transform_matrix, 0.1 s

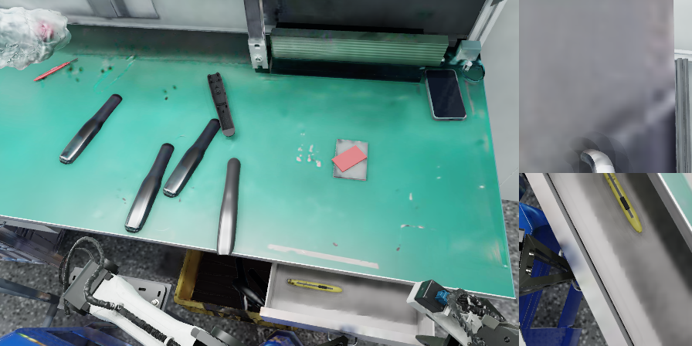R 30 -186 98, 23 54 -81, 90 -43 -3, 36. L 16 -84 -159, 80 -53 -29, -34 1 -94, 7. Camera -83 -2 717, 48 17 -86, 19 -98 -9
right matrix: 0.362 0.902 0.234 0.030 0.724 -0.431 0.539 -0.186 0.587 -0.026 -0.809 0.098; gripper: 0.036
left matrix: -0.500 -0.341 0.796 0.016 -0.848 0.008 -0.530 -0.084 0.174 -0.940 -0.293 -0.159; gripper: 0.007

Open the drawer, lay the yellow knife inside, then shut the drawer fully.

right matrix: 0.407 0.868 0.285 0.033 0.718 -0.497 0.488 -0.220 0.565 0.006 -0.825 0.108
left matrix: -0.514 -0.310 0.800 0.081 -0.844 0.017 -0.536 -0.090 0.152 -0.951 -0.270 -0.155; gripper: 0.000
